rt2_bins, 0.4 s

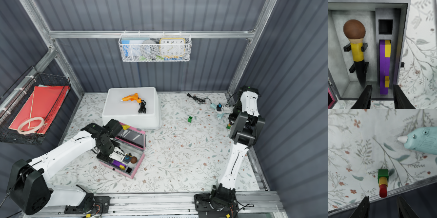R 421 -488 76, -1 0 -100, 89 -46 -1, 38. L 186 195 105, 0 -1 -100, -91 42 0, 30. Camera -133 -60 867, 64 0 -77, -2 -100 -1

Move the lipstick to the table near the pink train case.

0 128 128 128 128 128 128 148 128 128 127 128 128 128 168
